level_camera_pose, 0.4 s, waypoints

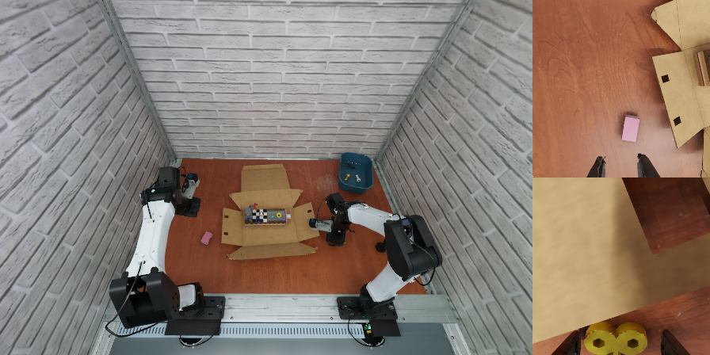R 295 884 385, 0 100 2, 33 -2 94, 60. L -263 699 418, 7 91 41, 98 1 -18, 22. Camera 901, 1 78 63, 100 -1 0
R574721346500600502533498594060 L434675354507591541598501482022

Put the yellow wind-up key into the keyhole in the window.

R574722346501600501533499594059 L434675354507591541598501482021
